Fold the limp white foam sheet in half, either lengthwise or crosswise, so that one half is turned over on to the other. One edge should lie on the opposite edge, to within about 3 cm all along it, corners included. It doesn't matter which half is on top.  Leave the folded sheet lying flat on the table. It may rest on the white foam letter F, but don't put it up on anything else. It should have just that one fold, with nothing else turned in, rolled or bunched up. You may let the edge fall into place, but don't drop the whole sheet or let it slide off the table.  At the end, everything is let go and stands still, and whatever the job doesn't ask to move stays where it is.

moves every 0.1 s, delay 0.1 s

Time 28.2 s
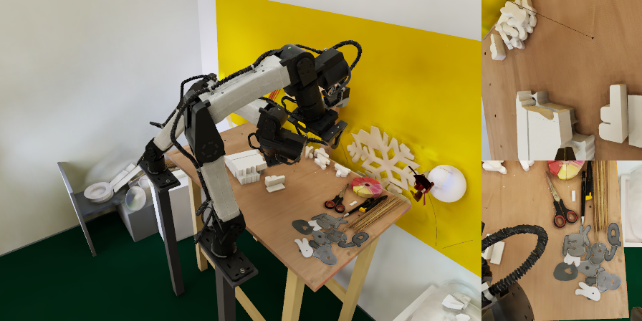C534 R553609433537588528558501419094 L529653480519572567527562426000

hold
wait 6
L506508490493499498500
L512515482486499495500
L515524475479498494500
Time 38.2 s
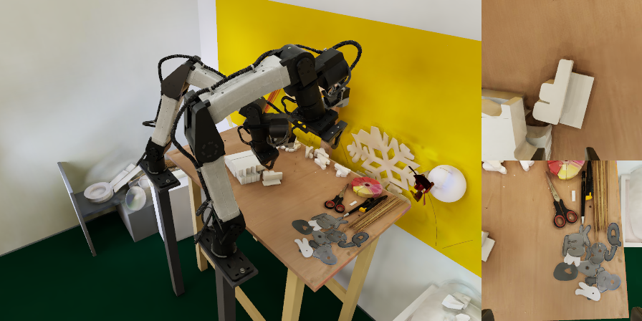C534 R553609433537588528558501419094 L524663479524594525538515409035

L497472478508501496500
L496486491505499498500
L497493497503498500500
L499495499
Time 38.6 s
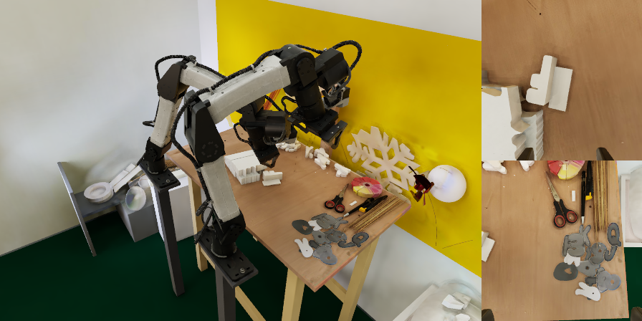C534 R553609433537588528558501419094 L523655472529591531534521408043

L501495498
L502496496
L502497496
L502498497
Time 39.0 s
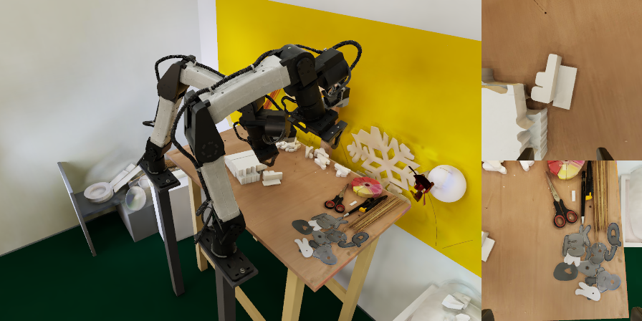C534 R553609433537588528558501419094 L523653473529590532535521409043

L501501498
L500503498
L500504497
L500504498
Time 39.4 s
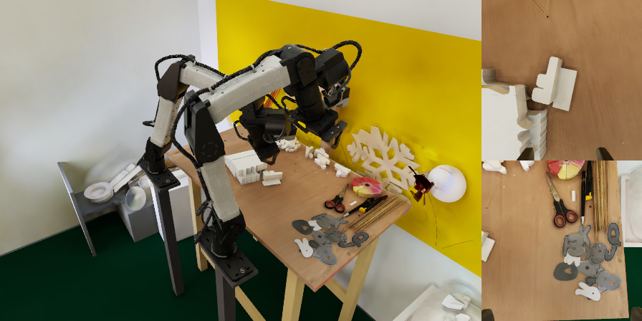C534 R553609433537588528558501419094 L523652473529590532537521409043

L500504498
L501504499
L501503500
hold
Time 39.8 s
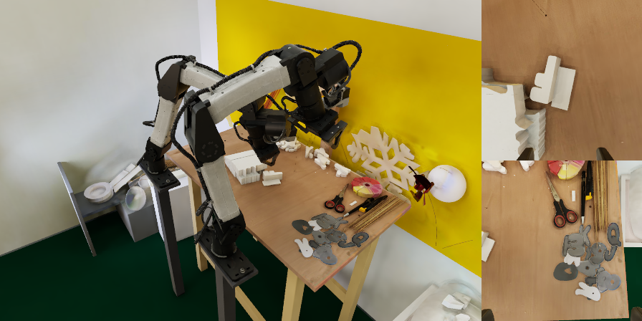C534 R553609433537588528558501419094 L523653472529590533537521409043

hold
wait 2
L502501499501508502500
L504502498501516504500
L505505502501522507505
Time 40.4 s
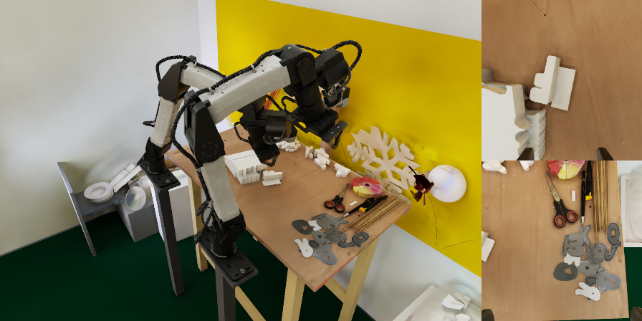C534 R553609433537588528558501419094 L523653472529590533534522409043

L505508506500526508505
L505510508499527510506
L505512512499528510500
L505511510499528510506
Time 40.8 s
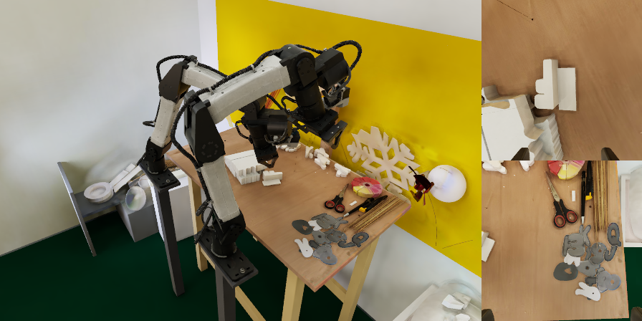C534 R553609433537588528558501419094 L524655474527592530511528405050

L504513508498529510505
L504513507498529510506
L504515507498529510500
L503517506498529511506
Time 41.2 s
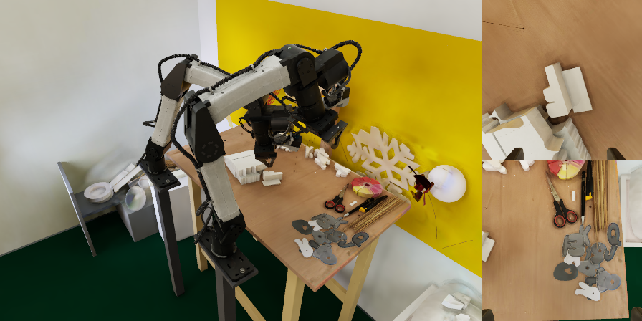C534 R553609433537588528558501419094 L525656479524594525484529406057

L503519505498529512505
L504519505497529512506
L504516505497529511500
L506511504496529510506
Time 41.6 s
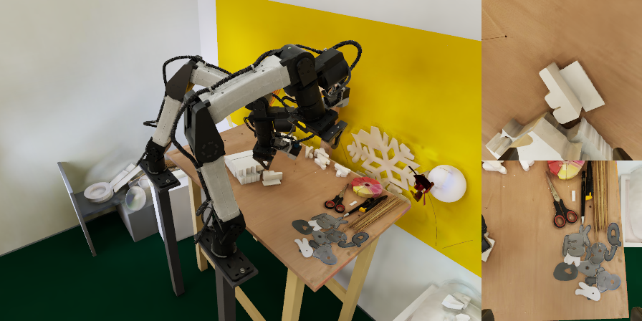C534 R553609433537588528558501419094 L525661482517596521457527414065

L506509503496529509500
L504510502497529510506
L500513503497529512500
L498514503497529513506
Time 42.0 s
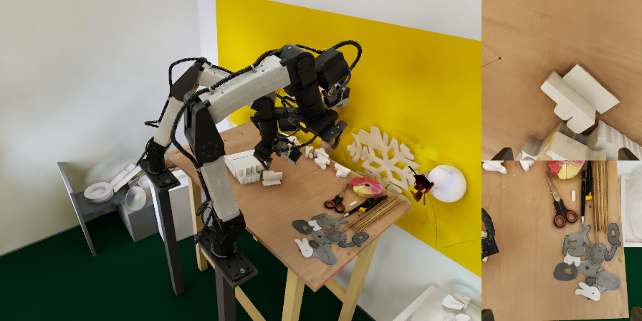C534 R553609433537588528558501419094 L528664484515597519435524428072

L497513503497528513500
L497513503497528514505
L496513503497528514500
L495514502497528514500
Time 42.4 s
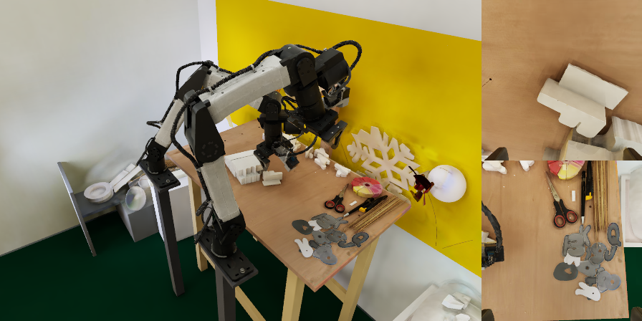C534 R553609433537588528558501419094 L530667486509598518416517448079

L493514503497528514500
L495514502496525513500
L497514501496522512500
L497512500496516510500
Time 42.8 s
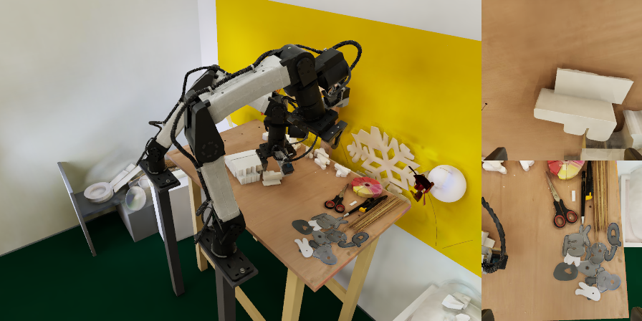C534 R553609433537588528558501419094 L531671487503598518405508470080

L496510499496511509500
L493511499495507507500
L493512499495504506500
L492514499495502505500
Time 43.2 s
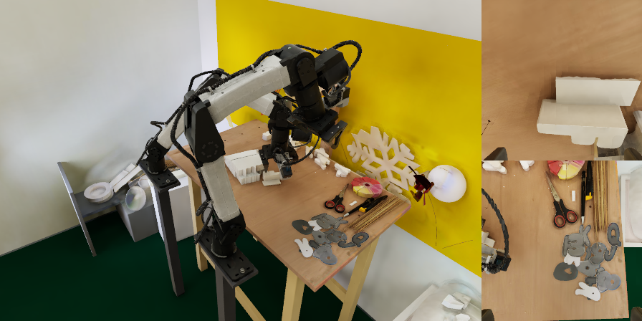C534 R553609433537588528558501419094 L532673488500598519402504481080

L492516499495501505500
L492518499495501505500
L492520499495501504500
L493521499495500504500
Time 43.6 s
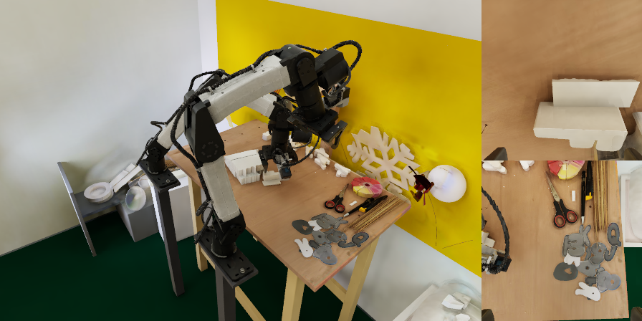C534 R553609433537588528558501419094 L531674488499598519402503482080

L494518499495500503495
L496514498495500502495
L496512498495500502495
L496511498495500502495
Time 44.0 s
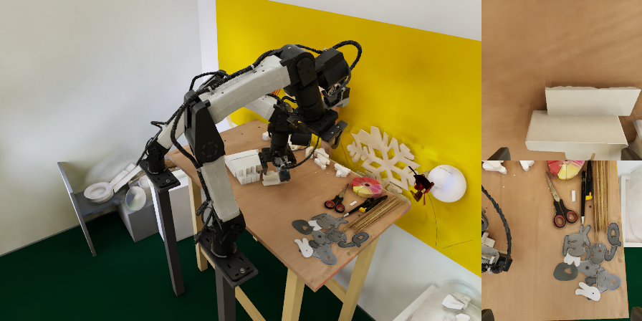C534 R553609433537588528558501419094 L531677488498598519402502482075

L496510498495500502495
L495510498495500503495
L496509499495500502495
L497507499496500502495
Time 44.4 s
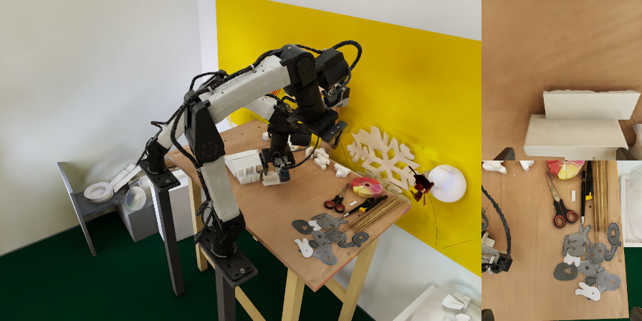C534 R553609433537588528558501419094 L531677487498599517402501482068

L497507499498500502495
L498506499499500501495
L499505499499500501495
L500505500500500500495
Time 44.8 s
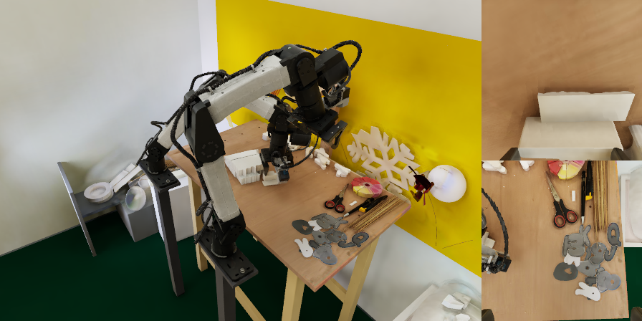C534 R553609433537588528558501419094 L530678487496599515402499482062

L500505500500500500495
L500505500500500500495
L500505500500500500495
L499505500500500500495
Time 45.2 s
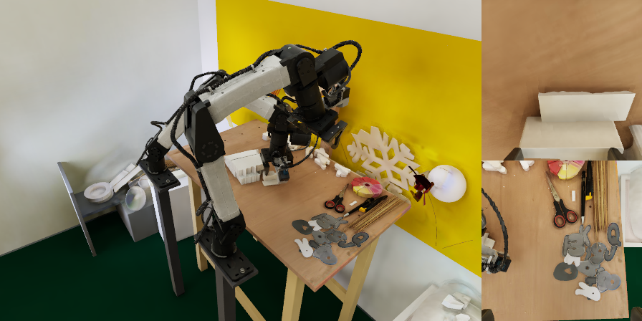C534 R553609433537588528558501419094 L530678487497599515402499482057

L499506500
L498506500
L498506499
L498506499
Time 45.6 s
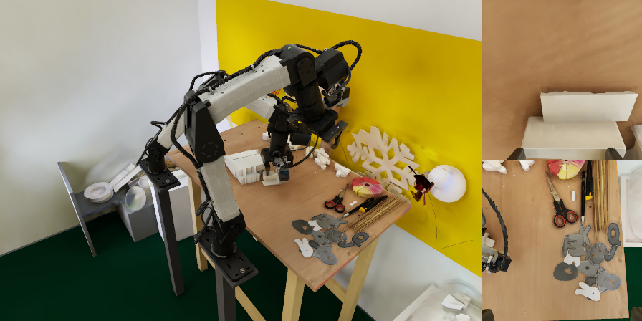C534 R553609433537588528558501419094 L530678487497599515402500482054

L498505499
L498505499
L498506499
L498505499
L498505499
L498505499
L498506499
L498505499
L498505499
L498505499
L498505499
L498505499
L498505499
L499500500500500501505
L500494500500500501505
L498492500500500501521
L496490501500500502518
L493491501500500502514
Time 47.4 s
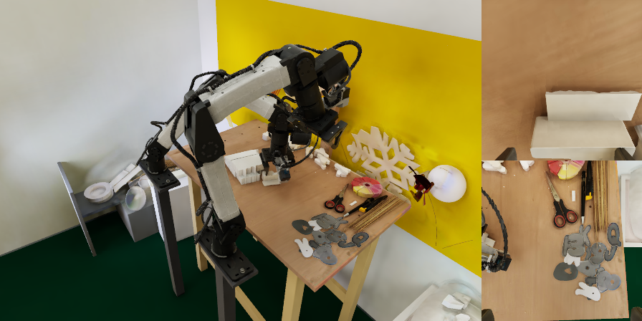C534 R553609433537588528558501419094 L531677487498599514402501482071

L492491501500500502506
L492494501
L492497501
L492500501
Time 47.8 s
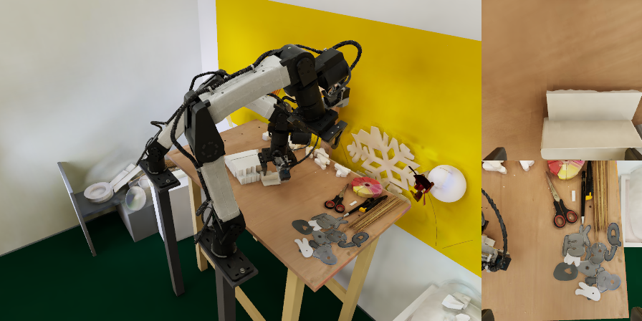C534 R553609433537588528558501419094 L531677488498599514402501482081

L492503501
L492505501
L492507501
L492509500500500503500
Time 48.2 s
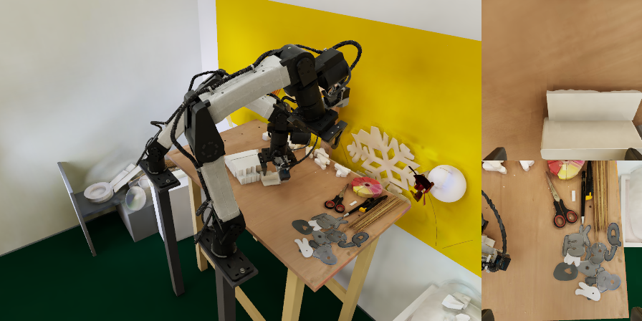C534 R553609433537588528558501419094 L531678488499599514402502482081

L492509500500500504495
L492509500500500504495
L492509501500500504495
L493509501500500503495
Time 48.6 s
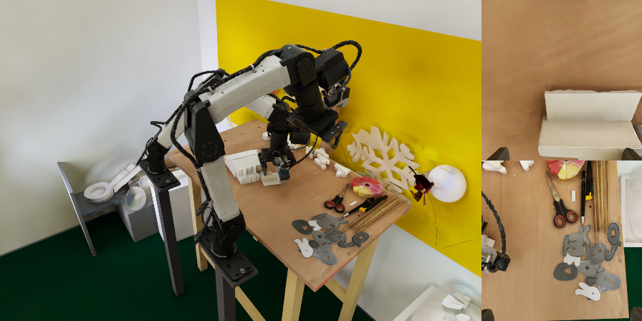C534 R553609433537588528558501419094 L531678488499599514402502483076

L493509501501500503495
L494508501501499503495
L495508501501499502495
L496508501501499502495
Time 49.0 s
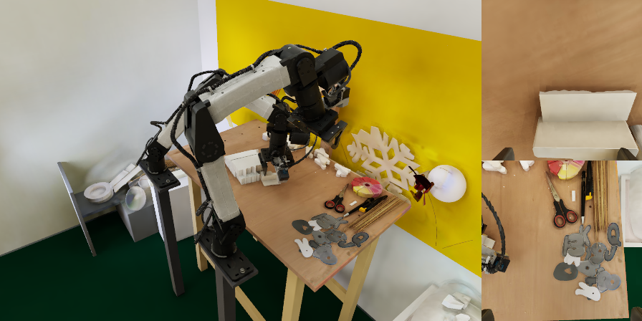C534 R553609433537588528558501419094 L530678488498599514402500483069

L497508501501500502495
L498508501501500501495
L498508502501499501495
L499508502501499501495
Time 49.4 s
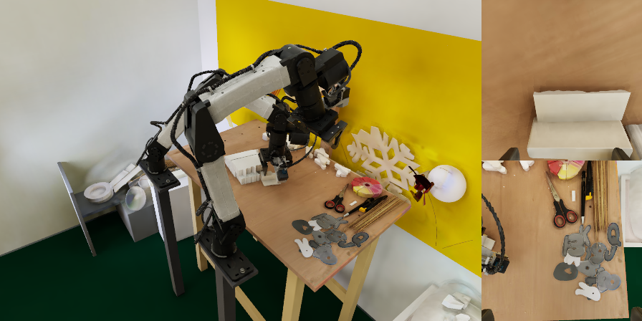C534 R553609433537588528558501419094 L529678487497599513402499483062

L499507502502500501495
L500507502502500500495
L501507502502500500495
L501507503
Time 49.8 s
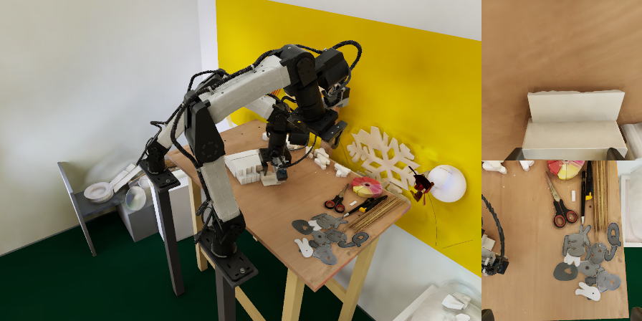C534 R553609433537588528558501419094 L528678487496599513402498483056

L502507503
L502507503
L502507502
L502507502
L502507502
L502507503
L502507503
L502507503
L502507502
L502507502
L502507503
L502507503
L502507503
L502507502
L502507502
L502507503
L501499501
L500491500
L500487501504499499495
L499483503506499500495
L495483507510500500495
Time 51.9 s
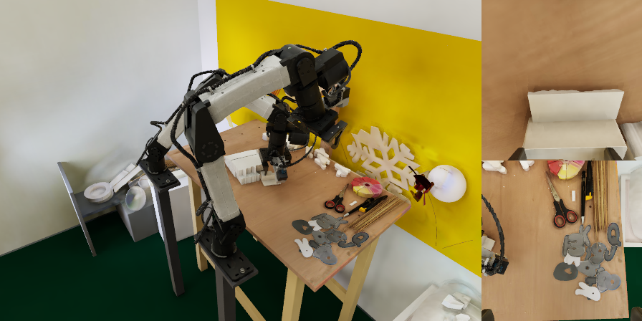C534 R553609433537588528558501419094 L528678487496599513402498483051

L490484510513500502495
L487486514515499502495
L484488513515499503495
L484491511513499502495
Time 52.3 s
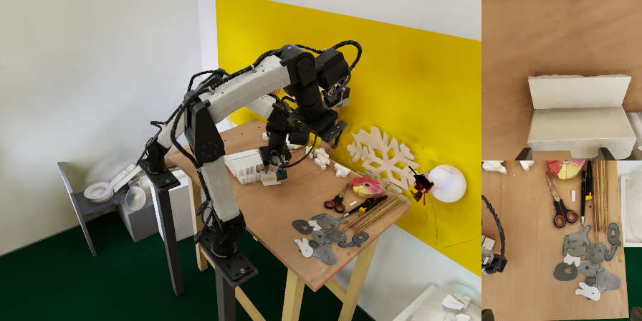C534 R553609433537588528558501419094 L528677490495598520402499482044

L485492509511499502495
L487495508508499502495
L489499507506499502495
L490500504505499502495
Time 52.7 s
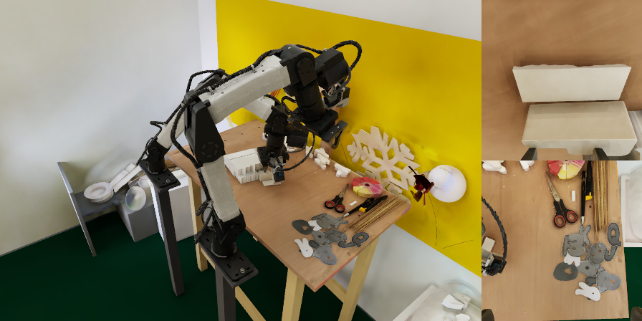C534 R553609433537588528558501419094 L526677492495596526402500482037

L491503502505499502495
L492503500504497502495
L494503498504496502495
L495503495503493502495
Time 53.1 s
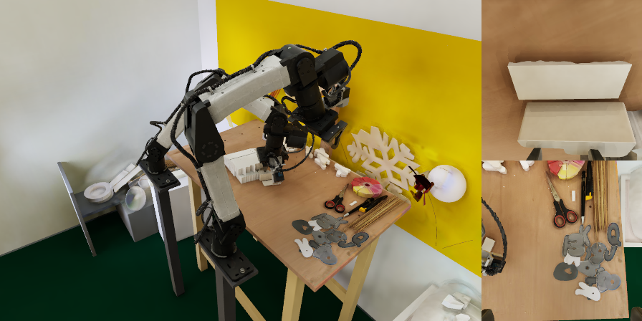C534 R553609433537588528558501419094 L526677493495596528402500481031

L497503493503491502495
L498502491503491502495
L500495491503491501495
L500493491502494500495
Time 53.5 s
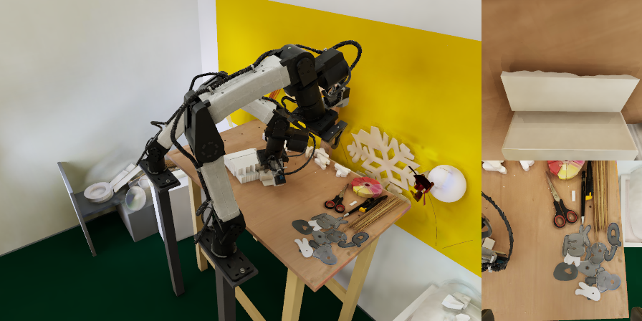C534 R553609433537588528558501419094 L525680492491595529403499474024

L499493493502496501495
L497493494502498501495
L497493494502498501495
L497493495501499501495
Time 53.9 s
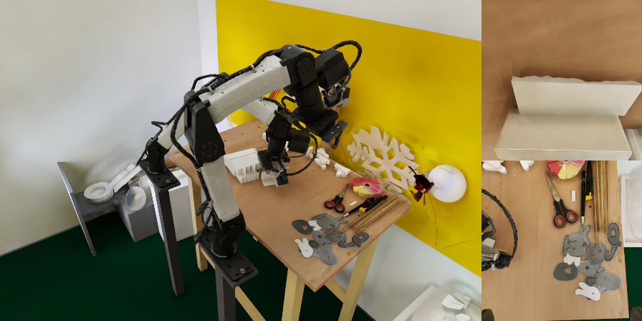C534 R553609433537588528558501419094 L526680492491595529404500471017

L497493495501499501495
L497494496501500501495
L498495498501500501495
L498497500501500501495
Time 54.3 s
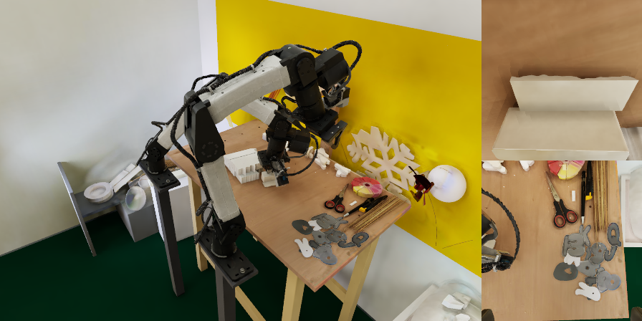C534 R553609433537588528558501419094 L526679490490595529405500470013

L499498501501500501508
hold
hold
hold
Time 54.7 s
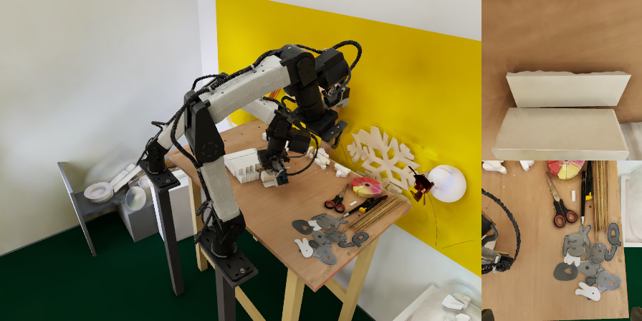C534 R553609433537588528558501419094 L525678490489595530405499470012

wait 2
L492493500499499504500
L482486499498498508500
L484471497494495506514
L489458494490492503507
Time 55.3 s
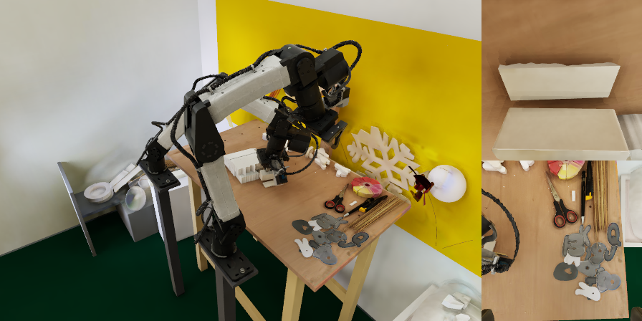C534 R553609433537588528558501419094 L523676490486595529405495469015

L494452495486488499516
L496450497483485497511
L490457503481482498516
L488459504480481497509
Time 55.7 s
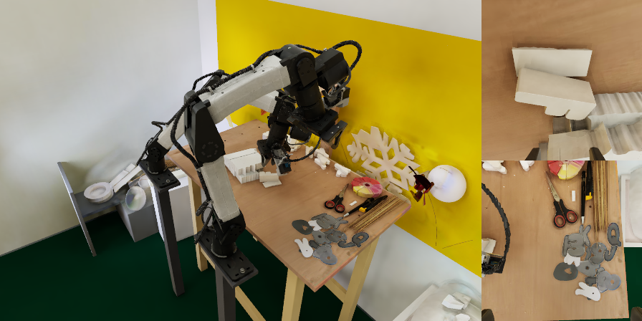C534 R553609433537588528558501419094 L523667487483597517408490462036

L486460510480480496505
L487457522482479494500
L488461529486480494500
L500500500500500500500
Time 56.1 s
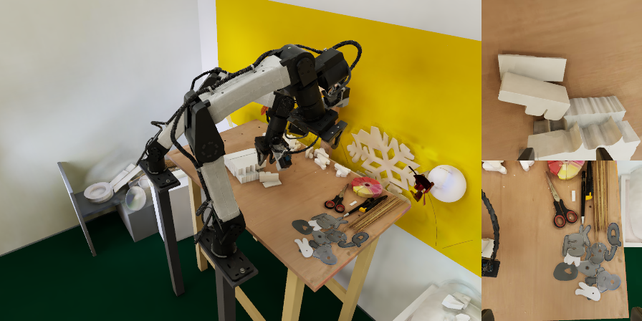C534 R553609433537588528558501419094 L520664483479598506411483457042

L500500500500500500500
L504507499
L507509495502502501500
L504508499
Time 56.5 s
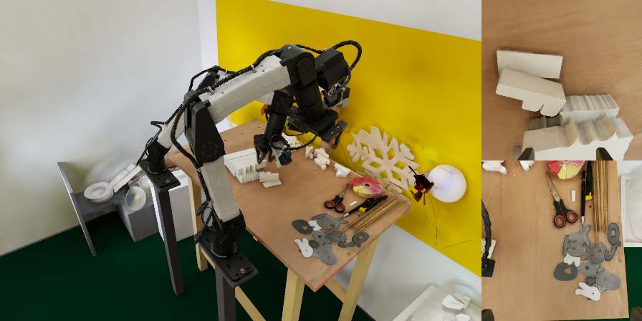C534 R553609433537588528558501419094 L520663483479598503412483456042

L503506501
L499504503
L499502504
L499502504
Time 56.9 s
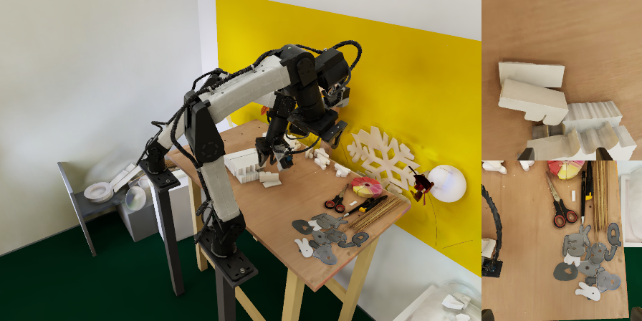C534 R553609433537588528558501419094 L521664482479598504411483457042

L505503503502495496500
L512505502504492491500
L508504499505488487500
L504500497506486483500
L498489495507484479500
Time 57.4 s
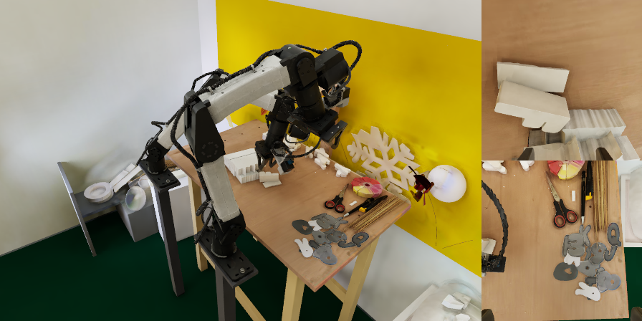C534 R553609433537588528558501419094 L520669482479597506415485449042

L498476489508484473500
L497472486508483471500
L497474487508483472500
L504481492505486477500
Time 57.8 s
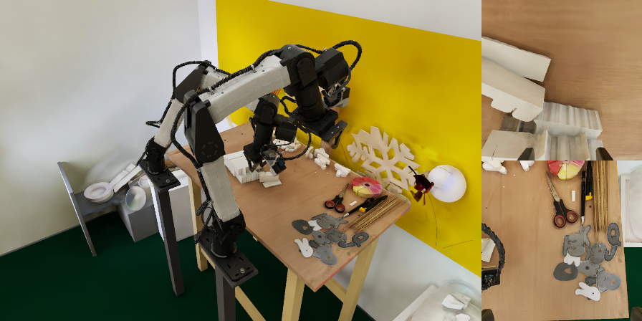C534 R553609433537588528558501419094 L512666479490599514422501438042

L505484494503489480500
L504485495502492483500
L500484494502495484500
L501483492501497485500
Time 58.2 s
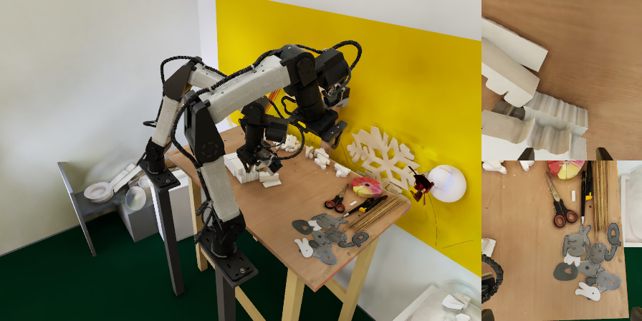C534 R553609433537588528558501419094 L509665477498598519429512431042

L502483493500497486500
L504485495500497487500
L504486495500498487500
L503486495499499488500
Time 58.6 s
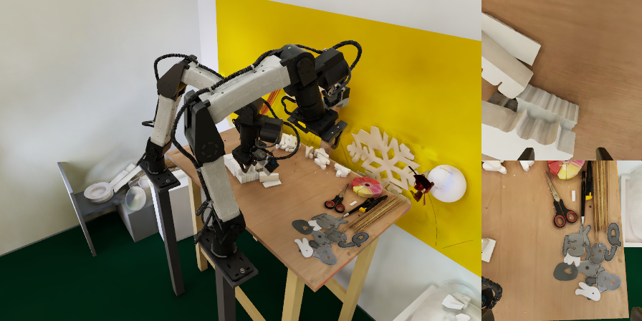C534 R553609433537588528558501419094 L506664476501598521431516430042

L503485494499500488500
L505485495499500488500
L507486496499500489500
L509488497498500489500
